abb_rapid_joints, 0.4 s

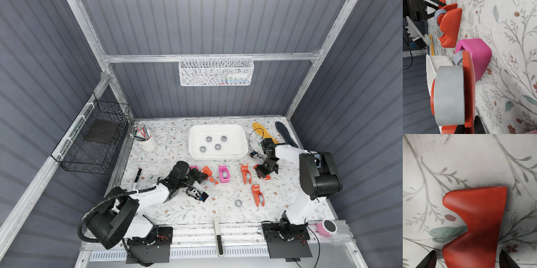R joints 4 102 57 -46 1 -27, 287 -284 13, -2 -1 -100, 52 -86 0, 59. L joints -36 77 25 18 23 104, 243 49 93, 37 -76 -53, -26 46 -85, 9. Camera -121 66 886, 63 0 -77, -2 -100 -1
T_ROB_R: MoveAbsJ [4.5,101.9,57.1,-45.7,1.3,-26.8], vmax, fine, tool0;
T_ROB_R: g_MoveTo 59.2;
T_ROB_L: MoveAbsJ [-35.6,76.7,25.1,18.4,23.2,103.9], vmax, fine, tool0;
T_ROB_L: g_MoveTo 9.3;

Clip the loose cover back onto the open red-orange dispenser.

T_ROB_R: MoveAbsJ [4.6,101.9,57.6,-46.3,1.0,-26.6], vmax, fine, tool0;
T_ROB_R: g_MoveTo 0.8;
T_ROB_L: g_MoveTo 0.0;
